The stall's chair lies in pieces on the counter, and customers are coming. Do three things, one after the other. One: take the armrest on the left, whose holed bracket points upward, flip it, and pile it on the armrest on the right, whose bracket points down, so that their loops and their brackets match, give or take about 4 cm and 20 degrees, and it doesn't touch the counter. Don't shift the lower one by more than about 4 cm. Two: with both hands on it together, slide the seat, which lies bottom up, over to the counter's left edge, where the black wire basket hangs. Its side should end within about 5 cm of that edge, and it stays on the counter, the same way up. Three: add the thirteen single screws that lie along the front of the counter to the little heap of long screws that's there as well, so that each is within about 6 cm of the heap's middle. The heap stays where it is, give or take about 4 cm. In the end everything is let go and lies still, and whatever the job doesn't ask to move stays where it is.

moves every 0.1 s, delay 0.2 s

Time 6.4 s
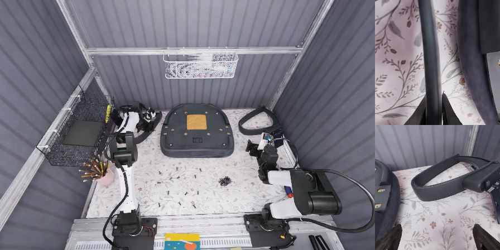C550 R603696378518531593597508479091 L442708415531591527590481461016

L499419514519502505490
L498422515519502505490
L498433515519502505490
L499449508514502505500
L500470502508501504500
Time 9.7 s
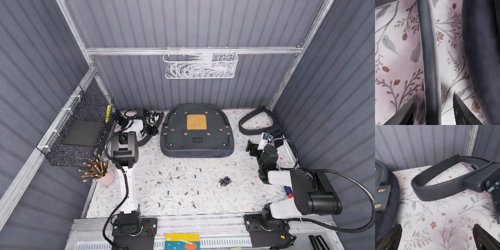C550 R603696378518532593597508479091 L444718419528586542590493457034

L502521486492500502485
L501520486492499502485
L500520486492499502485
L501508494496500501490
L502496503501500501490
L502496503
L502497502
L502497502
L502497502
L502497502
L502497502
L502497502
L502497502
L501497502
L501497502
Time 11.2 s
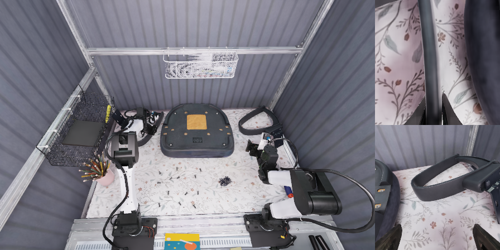C550 R603696378518532593597508479091 L444718420527586543590493458016

L500497502
L500497502
L500497502
L500497502
L500497502
L500498502
L500498502
L500498502
L500498502
L500498502
L500498501
L500498501
L500498502
L500498501
L500498501
L501492504501500496490
L502487506501499492490
L506475511501499487490
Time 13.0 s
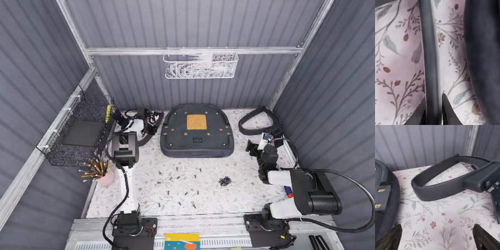C550 R603696378518532593597508479091 L445718420526587542591493458016

L510463515502499482490
L514454515501499478490
L513448513501498476490
L510445509499497476490
L508444506498496476490
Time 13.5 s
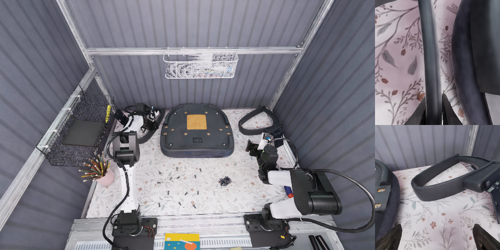C550 R603696378518532593597508479091 L449711424537583541589480460016

L508445502498495476490
L508445499498494476490
R490485500502500506482 L508445496497494476490
R481469500504500511482 L509443493497493475490
R472454501506499516490 L510443490496493474490
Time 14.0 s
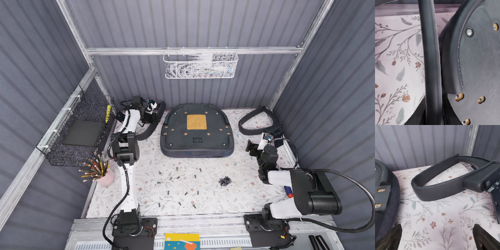C550 R603696378518532593597508479087 L453698425554575539584456468016

R469446502507500518500 L510442488496493474490
R471456500504500519500 L513439481495493472490
R473467497501501518500 L515438477494493472490
R480479497499501515500 L514444477495494475490
R480476496500501515500 L512446478496494476490
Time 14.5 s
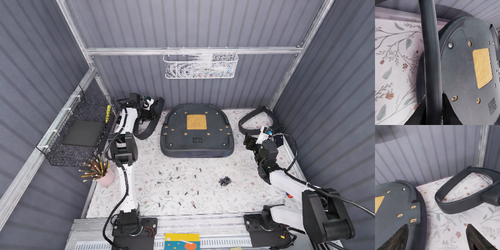C550 R591678379509524597595526484074 L455690424563566541577439479016

R478470496502501515500 L510448478498494477490
R479469497504500513500 L509451480499495479490
R478465496505500514500 L509450477498494478490
R478465495505500515500 L508450476498493478490
R479468495504500513500 L507453477499494479490
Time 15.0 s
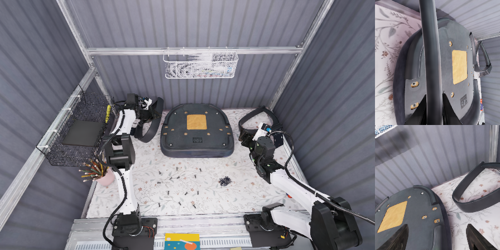C550 R582669378504524597590542487074 L458682418570557542566425491016

R477464494505499514500 L507450475499494479490
R476463493506499514500 L506448476500494479490
R478467493505499513500 L505450477502496482490
R475463490506499514500 L505440474502496482490
R472460488507498515500 L504430472503497482490
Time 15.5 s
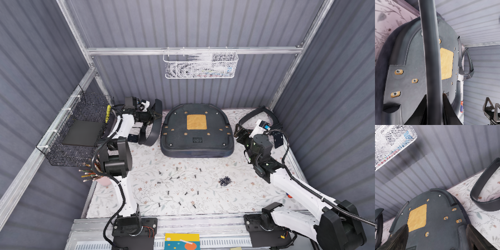C550 R571659376497519598583555492074 L461677411574549547553416504016

R466455484508497517500 L505417467502498483490
R479464488506498513500 L504423474505500486490
R480465488506498513500 L504417471505501487490
R490475492504500509500 L503431477506502490490
R484473488505498510500 L504428475504503490490
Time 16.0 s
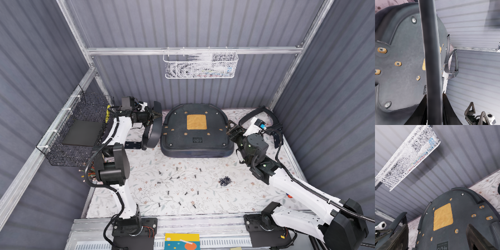C550 R559648372489511599574568501074 L463667403576544548541410517016

R481471486506497510500 L505423471503503489490
R486474489505498509500 L505429474504504490490
R486470489506498510500 L506428471504504490490
R485467487507497511500 L511428466501505489490
R478463482508495512500 L516426462498505488490
